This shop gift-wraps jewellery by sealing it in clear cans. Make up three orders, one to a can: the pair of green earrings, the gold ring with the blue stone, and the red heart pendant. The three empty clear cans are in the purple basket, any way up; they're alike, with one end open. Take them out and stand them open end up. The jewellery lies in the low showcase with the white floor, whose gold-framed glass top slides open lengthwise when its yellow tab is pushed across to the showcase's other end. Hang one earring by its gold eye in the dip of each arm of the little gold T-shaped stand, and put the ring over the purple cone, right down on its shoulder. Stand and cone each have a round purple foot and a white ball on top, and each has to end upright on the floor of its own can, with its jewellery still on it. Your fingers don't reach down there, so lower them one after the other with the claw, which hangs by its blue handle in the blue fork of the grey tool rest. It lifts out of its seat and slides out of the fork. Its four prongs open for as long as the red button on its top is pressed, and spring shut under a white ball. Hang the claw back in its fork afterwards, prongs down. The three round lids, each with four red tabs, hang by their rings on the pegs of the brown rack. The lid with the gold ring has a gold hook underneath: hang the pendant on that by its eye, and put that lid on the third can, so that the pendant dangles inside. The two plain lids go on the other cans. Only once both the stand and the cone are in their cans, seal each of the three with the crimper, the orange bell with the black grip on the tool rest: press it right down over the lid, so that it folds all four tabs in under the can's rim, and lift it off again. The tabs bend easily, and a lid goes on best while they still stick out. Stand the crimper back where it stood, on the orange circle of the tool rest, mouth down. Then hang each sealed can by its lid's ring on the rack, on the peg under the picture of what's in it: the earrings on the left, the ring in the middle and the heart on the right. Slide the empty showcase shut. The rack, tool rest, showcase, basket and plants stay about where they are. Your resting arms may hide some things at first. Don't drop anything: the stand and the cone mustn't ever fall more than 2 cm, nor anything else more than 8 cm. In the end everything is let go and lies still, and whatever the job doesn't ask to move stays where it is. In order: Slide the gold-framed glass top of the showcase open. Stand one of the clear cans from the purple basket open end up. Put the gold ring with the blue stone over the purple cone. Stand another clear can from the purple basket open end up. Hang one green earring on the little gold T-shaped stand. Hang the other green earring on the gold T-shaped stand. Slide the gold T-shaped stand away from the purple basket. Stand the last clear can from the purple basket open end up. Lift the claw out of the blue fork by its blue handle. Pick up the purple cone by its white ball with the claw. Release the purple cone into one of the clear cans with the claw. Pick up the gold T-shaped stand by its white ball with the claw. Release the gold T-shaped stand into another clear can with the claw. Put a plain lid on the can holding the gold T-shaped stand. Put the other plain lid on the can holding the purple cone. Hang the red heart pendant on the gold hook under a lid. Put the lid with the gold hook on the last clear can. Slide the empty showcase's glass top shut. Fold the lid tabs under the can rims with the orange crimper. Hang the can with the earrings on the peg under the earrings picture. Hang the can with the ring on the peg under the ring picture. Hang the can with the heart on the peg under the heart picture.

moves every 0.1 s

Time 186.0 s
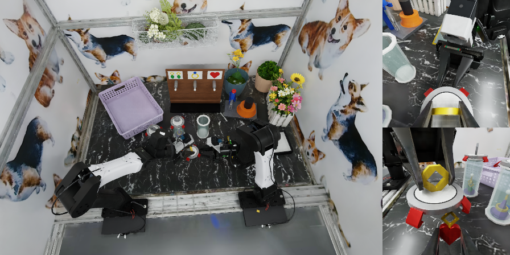C558 R502727356401511500500498600025 L496716355582551527534497406030

L505495510
L504494509
L504495509
L503495507
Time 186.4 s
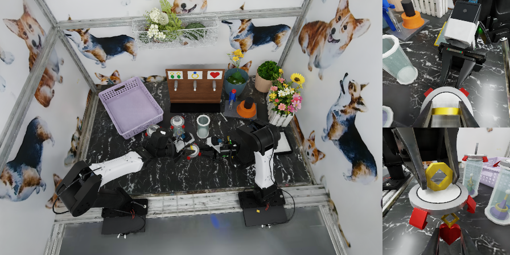C558 R502727356401511501500498600025 L496715356581551528535497406030

L502497505
L501499503
hold
hold
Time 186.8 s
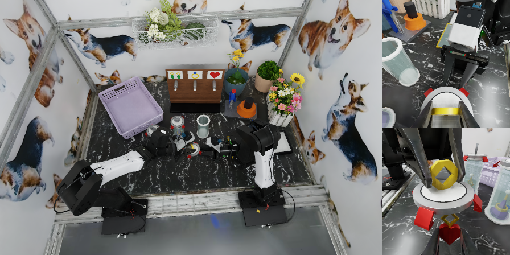C558 R502728356401511501500498600025 L497714357581550530536498407030

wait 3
L501500500
L503500501
L504500501500501500490
L505499502
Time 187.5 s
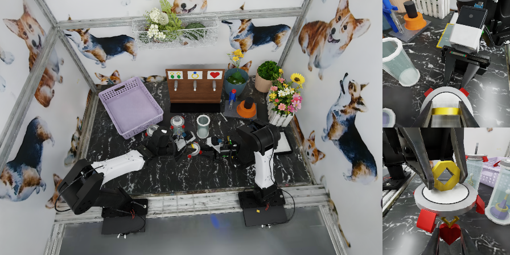C558 R502728356401511500500498600025 L497715358581550530536497407030

L506499501
L506498501
L505499500
L504498500500501500490
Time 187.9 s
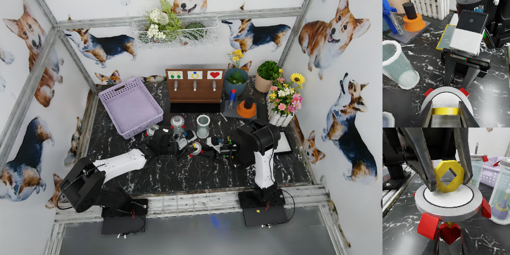C558 R502728356401511500500498600025 L499714359581550529535498406030

L504498500
L503498500
L502499499
hold
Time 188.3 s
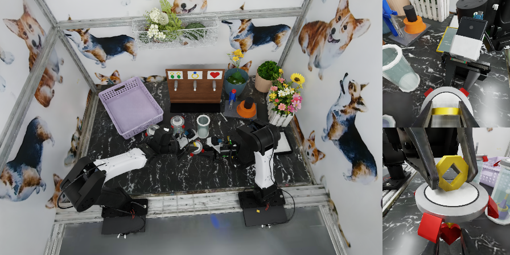C558 R502728356401511501500498600025 L500713359582549529535498406030

L500502498
L500502498
L500502498
L500502498
L500503498
L499503498
L499503499
L499502499
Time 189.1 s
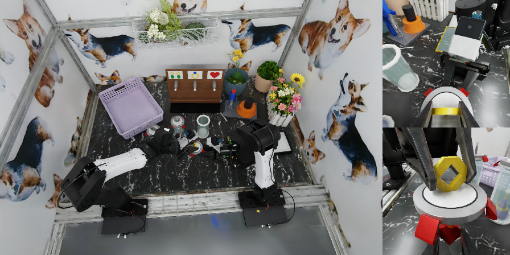C558 R502728356401511501500498600025 L500713359582550529534498406030

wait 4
L500500500
hold
L501499501501501500490
L501498501
L502498501
L502497501
R500500500501500500515 L502497501
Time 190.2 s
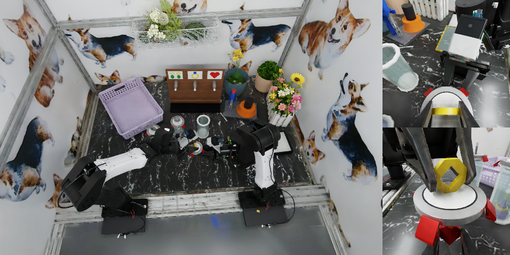C558 R502728356401511501500498600026 L500714359582550529535497406030

R500500500501500500515 L501497500
R500500500500500500512 L501497500
L501497500
L501497500
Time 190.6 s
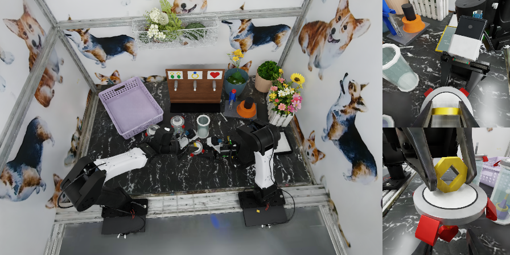C558 R502728356401511501500498600039 L500713359582550529534497406030

L501498500
hold
hold
hold
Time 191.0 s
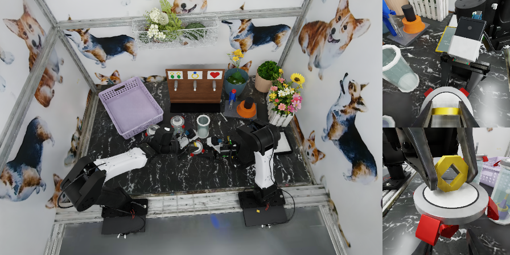C558 R502728356401511501500498600039 L500713359582550529534498406030

hold
R503499501
R506499502
R511498502
R515497501
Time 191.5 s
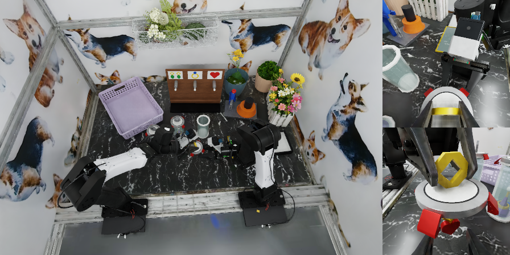C558 R503728356401512500500499600039 L500713359582550529534498406030

R522495501
R526492500504500500500
R524492500504499500500
R520493498504498500500
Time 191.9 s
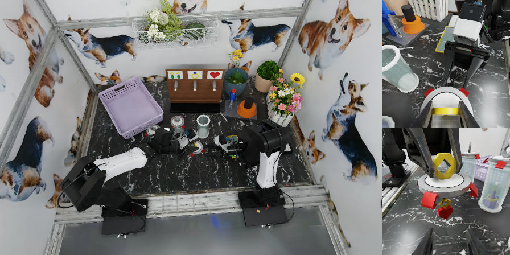C558 R511727357401512502502499600039 L500713359582550528534498406030

R511497497502497500500
R506499496
R502498497
R502497499
